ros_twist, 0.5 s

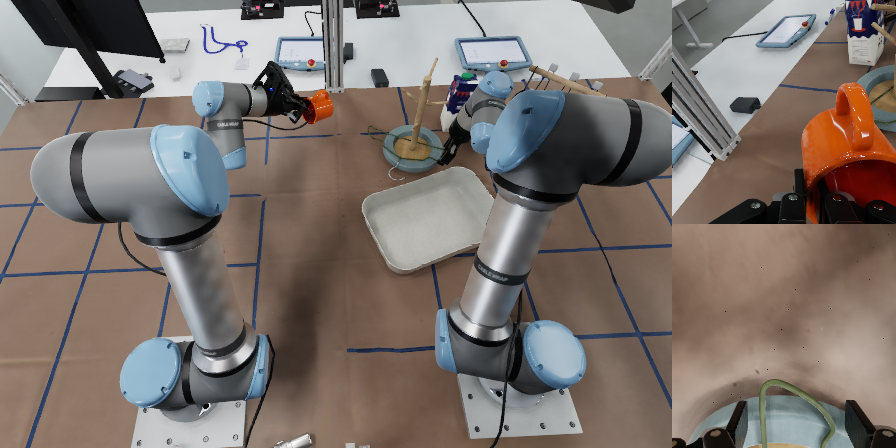R 646 -336 43, 15 16 -98, -89 45 -6, 70. L 695 91 234, 55 -64 -54, -83 -48 -28, 10. Camera -121 24 940, 51 0 -86, -4 -100 -2

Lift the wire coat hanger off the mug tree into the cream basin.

right_twist: {linear: {x: 0.001, y: 0.002, z: -0.009}, angular: {x: 0.00, y: 0.00, z: 0.00}}
right_gripper: {position: 0.070}
left_twist: {linear: {x: 0.000, y: 0.000, z: 0.000}, angular: {x: 0.00, y: 0.00, z: 0.00}}
left_gripper: {position: 0.000}
